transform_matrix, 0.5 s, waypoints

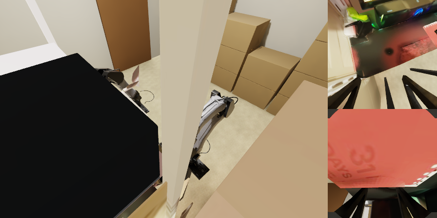R 353 -171 376, 6 -27 -96, 98 18 1, 65. L 240 261 506, 58 -18 -80, -29 -96 0, 90. Camera 362 493 1162, -44 -55 -71, -78 63 0
right matrix: -0.170 0.983 0.062 0.353 0.946 0.181 -0.268 -0.171 -0.275 0.013 -0.961 0.376; gripper: 0.065
left matrix: 0.763 -0.292 0.576 0.240 -0.232 -0.956 -0.177 0.261 0.603 0.002 -0.798 0.506; gripper: 0.090

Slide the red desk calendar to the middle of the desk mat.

right matrix: -0.152 0.988 0.011 0.348 0.976 0.151 -0.154 -0.074 -0.154 -0.013 -0.988 0.369
left matrix: 0.764 -0.291 0.576 0.240 -0.231 -0.957 -0.177 0.261 0.603 0.003 -0.798 0.505; gripper: 0.089
